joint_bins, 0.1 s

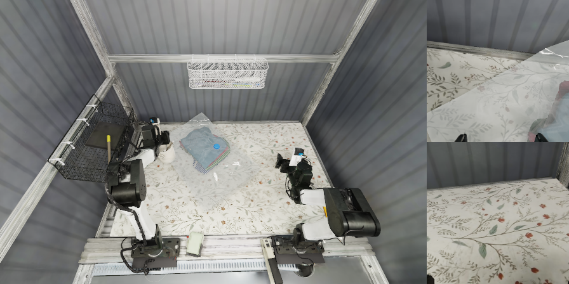R joints -3 83 17 53 5 3, 377 -337 129, 96 -13 -24, -14 -99 -3, 95. L joints 5 106 67 13 8 -5, 538 330 149, 88 -7 -46, 0 -99 15, 49. Camera -120 62 885, 63 -1 -78, -2 -100 0

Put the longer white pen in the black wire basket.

128 128 128 128 128 128 255 128 128 128 128 128 128 132
